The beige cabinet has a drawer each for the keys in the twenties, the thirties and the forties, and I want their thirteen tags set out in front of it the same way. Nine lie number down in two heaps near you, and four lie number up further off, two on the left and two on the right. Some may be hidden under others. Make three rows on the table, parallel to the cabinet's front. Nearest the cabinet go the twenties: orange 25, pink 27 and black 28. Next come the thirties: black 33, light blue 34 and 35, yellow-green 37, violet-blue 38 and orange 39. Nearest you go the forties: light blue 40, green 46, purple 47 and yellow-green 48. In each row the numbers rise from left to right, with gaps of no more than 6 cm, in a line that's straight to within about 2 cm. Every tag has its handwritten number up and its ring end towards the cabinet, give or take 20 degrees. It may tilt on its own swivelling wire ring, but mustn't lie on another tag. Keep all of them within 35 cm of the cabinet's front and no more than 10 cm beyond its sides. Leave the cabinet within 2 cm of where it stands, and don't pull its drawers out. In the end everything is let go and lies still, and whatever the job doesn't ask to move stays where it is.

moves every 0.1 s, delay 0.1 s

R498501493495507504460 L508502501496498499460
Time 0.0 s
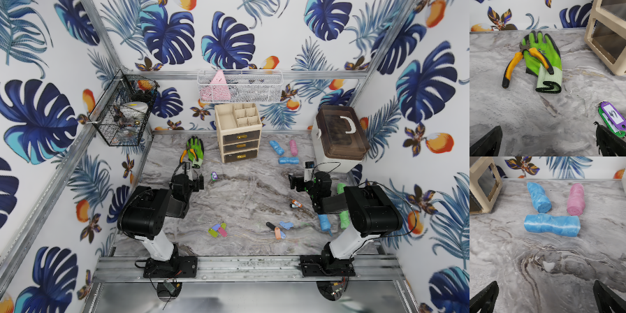C552 R586705384480546587598507519095 L454703383500543590600501500094

R496502485491514507460 L516503502492496499460
R494503475482528514460 L529503504483491497460
R495505467475539520477 L534500507477486496477
R501511463468549523486 L535502505470480495487
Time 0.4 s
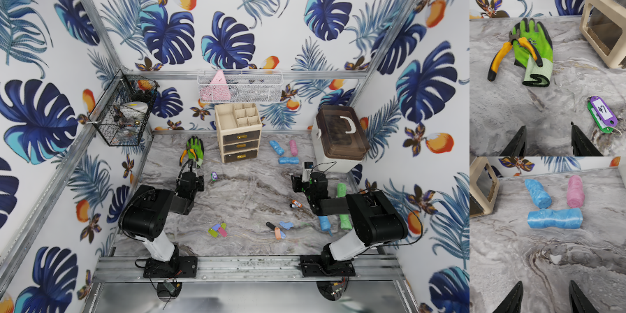C552 R581703378488554584598519502036 L464704385499554584600499502034

R507514462463556525500 L530511497463476496500
R511518458460559525500 L527524489457475498500
R512520451458560524500 L524535481454475500500
R511523444456560523500 L516536475460479502500
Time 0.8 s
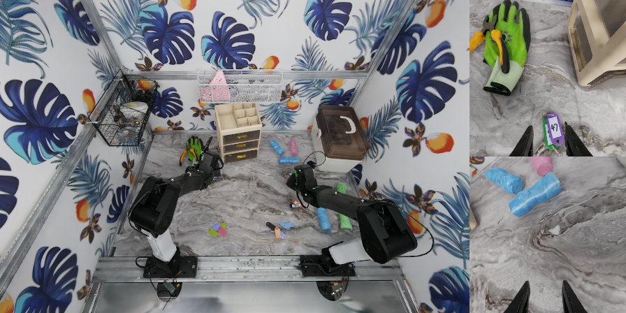C552 R579702373505577564578537449033 L480702393492576565598493520033

R507523440455559523500 L509528472467483503500
R503520436456557523500 L499519473478488503500
R498515436458554523500 L496511479486492503500
R497510441464545519500 L495507484492496502500
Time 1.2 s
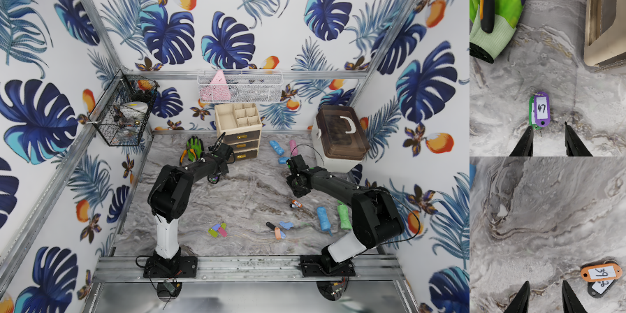C552 R578707363507596526531523408033 L483708388484589543594500534033

R496507448470536515500 L498504491495498501500
R496503461479523509500 L500502495497499501500
R497500473486514504500 L501502496497499501500
R499499482490507501500 L501501498
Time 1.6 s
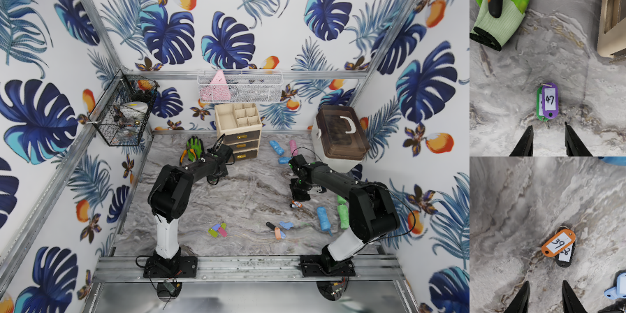C552 R578709353499600506502506400033 L482708386483590540593502536033

R501499487492504500500 L502501499
R502498489493503499500
R502499490494502499500
R502499491495501499500
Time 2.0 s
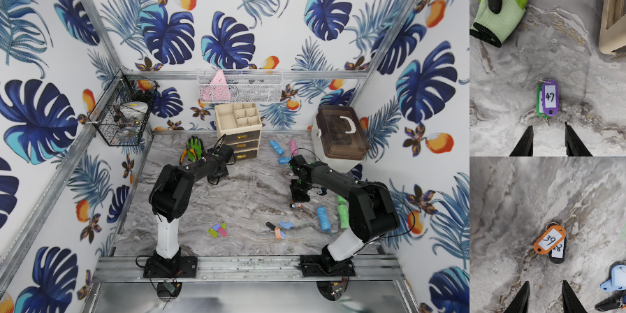C552 R577708352498600503499503400033 L482709386482591539593503536033

R502500492496500499500
R502500495
R501500498
hold
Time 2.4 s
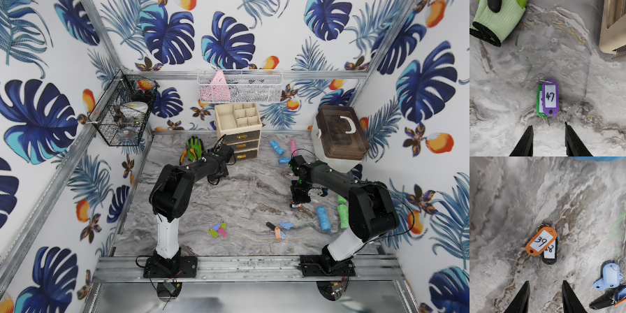C552 R578708349499600499499499400033 L483709386482591539593503536033

hold
hold
R501501502500491500500 L499506506
R502502503501482501500 L498513511
R503503504501466501500 L497518514501499500500
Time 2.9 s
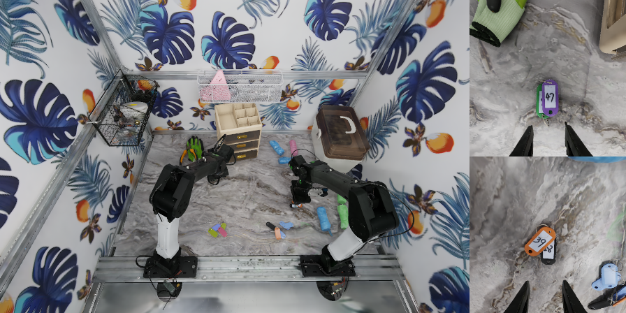C552 R578709350499600498504498400033 L483710386482591538593504536033

R504504505501453502500 L496518515
R503505505501442502500 L497513514
R503506506502436502500 L496509514503499499500
R502505508503432503500 L496506513503500499500
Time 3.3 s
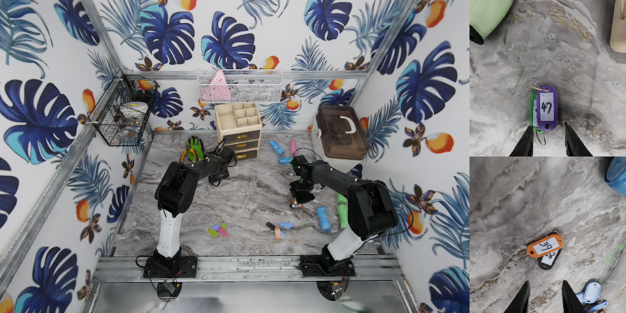C552 R579710350499600496549498413033 L483716388481591537593505536033

R501505508503431503500 L496505512
R501506508503430504500 L496505510
R500506508503429504500 L496504509
R500505509504429504500 L496502508
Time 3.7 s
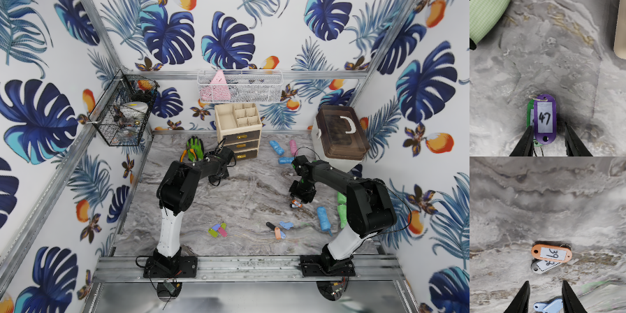C552 R581711350498600494592500460033 L483718390481591538593504536033

R500505510504429504500 L496501507
R500505510505429505500 L496500506
R500506510504429505500 L496500505
R499506509504433504500 L496500505
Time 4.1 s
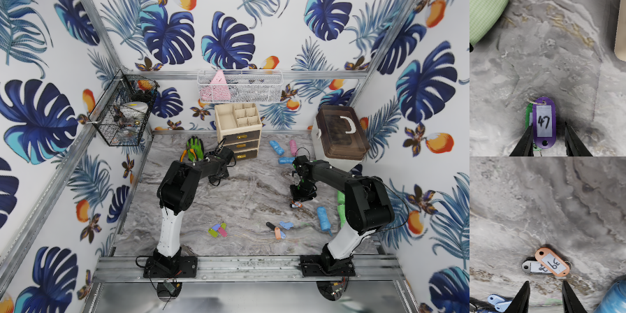C552 R582713350499600493597503525033 L483719390481591538593504536033

R498507509504438504500 L496500505
R498508509504454504500 L496500504
R498510509504468503500 L498500502
R498512508504481503500
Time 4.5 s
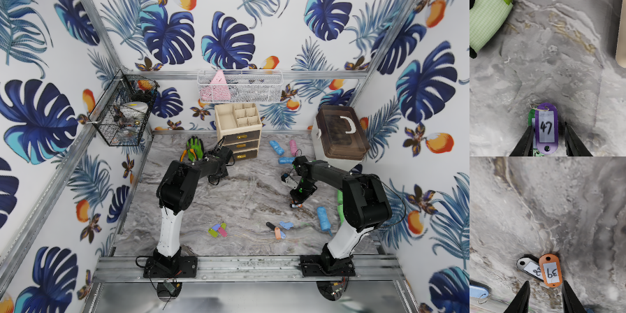C552 R582715351499600492573506568033 L481718392482590539593503536033

R498513506503489502500
R498514503502494502500
R499515500501496501500
R499513499501498501500
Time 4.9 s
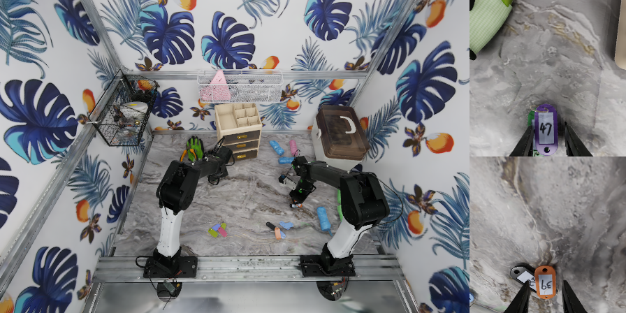C552 R582718353499600494568505573033 L482718392482590539593503536033

R499512499
R499509500
R499507499
R499506499
